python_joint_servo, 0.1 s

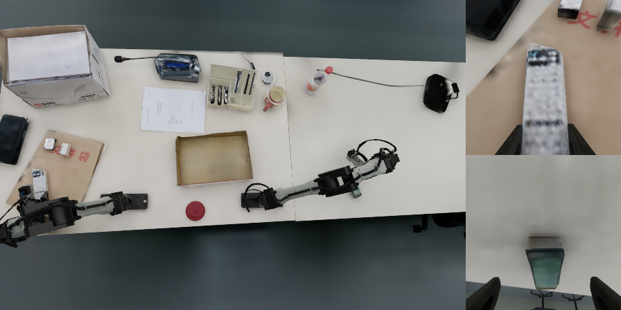R joints -72 133 117 -74 15 -90, 100 -753 65, -24 -7 -97, 32 -95 -1, 93. L joints 105 110 62 -45 46 98, 33 644 37, 71 17 -69, 18 -98 -6, 46. Camera 9 8 1331, 15 -14 -98, -1 -99 14
right.servo_j([-1.259, 2.325, 2.048, -1.295, 0.258, -1.578])
right.gripper.move(0.093)
left.servo_j([1.840, 1.927, 1.090, -0.782, 0.807, 1.711])
left.gripper.move(0.046)

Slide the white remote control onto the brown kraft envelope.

right.servo_j([-1.259, 2.325, 2.050, -1.306, 0.256, -1.575])
right.gripper.move(0.094)
left.servo_j([1.837, 1.953, 1.049, -0.772, 0.827, 1.709])
left.gripper.move(0.000)
